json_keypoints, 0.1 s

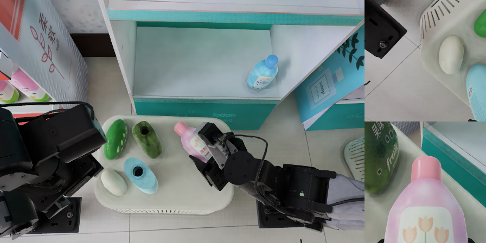R 138 -74 93, 54 56 -63, 72 -69 1, 61. L 53 173 172, -13 -9 -99, 71 -71 -2, 66. Camera 5 9 703, 31 -6 -95, -2 -100 5
{"right": {"points": [72.7, -141.1, 168.6, 109.0, -46.2, 93.0, 167.0, -102.3, 93.6]}, "left": {"points": [67.6, 184.1, 290.7, 82.7, 142.6, 171.2, 22.3, 203.1, 173.1]}}

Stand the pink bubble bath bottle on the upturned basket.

{"right": {"points": [72.5, -140.9, 160.5, 123.1, -60.2, 84.8, 151.7, -87.7, 85.1]}, "left": {"points": [67.5, 184.1, 290.6, 82.8, 142.5, 171.1, 22.0, 203.4, 173.1]}}
